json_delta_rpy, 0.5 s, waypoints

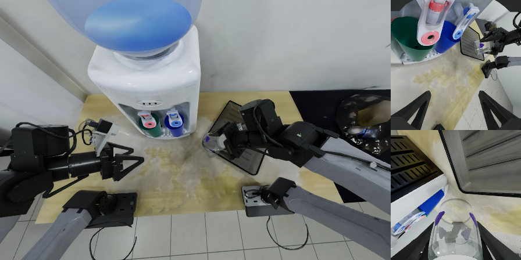R 195 -104 137, 24 56 -79, -72 -44 -53, 67. L 148 177 172, 30 -75 -59, -50 -65 57, 91. Camera 48 -3 563, 42 -5 -91, -5 -100 3

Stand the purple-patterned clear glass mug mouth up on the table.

{"right": {"position": {"x": -22.2, "y": 42.2, "z": 58.9}, "rotation": {"roll": 18.0, "pitch": -17.8, "yaw": 11.0}, "grip": 0.49}, "left": {"position": {"x": -7.0, "y": -63.0, "z": 43.8}, "rotation": {"roll": -15.7, "pitch": -15.1, "yaw": -8.7}, "grip": 1.00}}
